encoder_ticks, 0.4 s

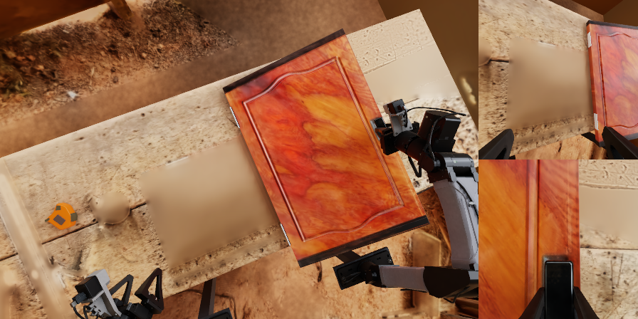R joints -20 108 94 -47 -5 -24, 452 -446 145, 48 -7 -88, 6 -99 12, 27. L joints 17 85 101 -79 33 0, 327 308 308, 52 -40 -75, 2 -88 47, 91. Camera 490 54 917, 2 -7 -100, -33 -94 6
1820,3280,3119,1517,1993,1772,27,2239,3010,3199,1150,2422,2048,91

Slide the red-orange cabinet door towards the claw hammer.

1817,3330,3108,1520,1977,1797,0,2239,3010,3199,1150,2422,2048,92
